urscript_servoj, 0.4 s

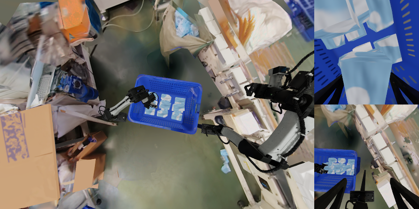R joints -12 76 99 -84 -5 -11, 272 -473 1184, 49 -1 -87, 0 -100 1, 94. L joints -51 163 64 17 7 64, 185 168 571, -2 -17 -98, -91 42 -5, 94. Camera 55 0 1753, 11 8 -99, 13 -99 -7
servoj([-0.2132, 1.3272, 1.7304, -1.4660, -0.0938, -0.1955]) # right
rq_move(0) # right
servoj([-0.8898, 2.8526, 1.1175, 0.2889, 0.1247, 1.1109]) # left
rq_move(0) # left

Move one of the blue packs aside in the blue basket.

servoj([-0.9106, 2.9027, 1.1706, 0.2687, -0.0566, 1.0217]) # left
rq_move(110) # left
